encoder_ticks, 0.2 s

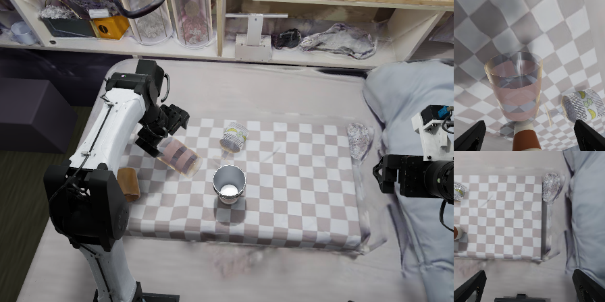R joints -14 77 97 -83 -9 -13, 279 -291 309, 46 4 -88, 3 -100 -3, 94. L joints -2 119 106 -73 11 -58, 419 200 125, 7 -20 -98, 81 -56 17, 93. Camera 52 27 816, 44 3 -90, 6 -100 0
1888,2924,3146,1104,1949,1898,94,2023,3402,3257,1223,2179,1389,93

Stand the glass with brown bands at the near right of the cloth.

1888,2924,3146,1104,1949,1898,95,2024,3417,3228,1218,2190,1369,95
